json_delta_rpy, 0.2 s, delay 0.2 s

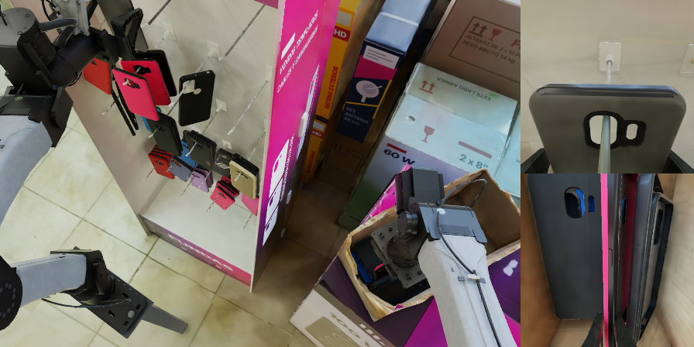R 339 -147 92, 9 -5 -99, -51 -86 -1, 11. L 386 465 340, 99 12 -4, 12 -99 1, 88. Camera 65 -33 809, 37 24 -90, 54 -84 0

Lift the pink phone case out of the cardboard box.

{"right": {"position": {"x": 2.7, "y": -2.4, "z": 27.6}, "rotation": {"roll": -0.2, "pitch": -3.3, "yaw": 0.0}, "grip": 0.06}, "left": {"position": {"x": -13.5, "y": -2.1, "z": -2.9}, "grip": 0.95}}
